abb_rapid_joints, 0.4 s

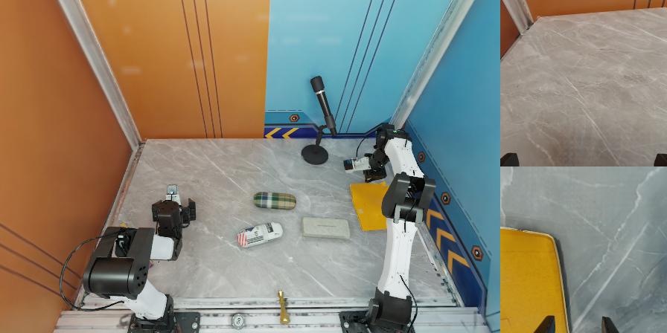R joints -13 146 137 -73 -1 -98, 511 -414 43, 14 -1 -99, 99 -8 14, 34. L joints -2 91 20 47 -13 3, 379 327 66, 90 20 -39, 15 -98 -14, 93. Camera -143 56 873, 65 0 -76, -1 -100 0
T_ROB_R: MoveAbsJ [-13.3,146.0,136.6,-72.8,-1.2,-98.5], vmax, fine, tool0;
T_ROB_R: g_MoveTo 34.2;
T_ROB_L: MoveAbsJ [-2.5,91.5,20.3,47.1,-13.4,2.6], vmax, fine, tool0;
T_ROB_L: g_MoveTo 93.2;

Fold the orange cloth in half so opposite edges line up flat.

T_ROB_R: MoveAbsJ [-13.1,146.5,136.9,-76.1,-0.8,-99.6], vmax, fine, tool0;
T_ROB_R: g_MoveTo 33.8;
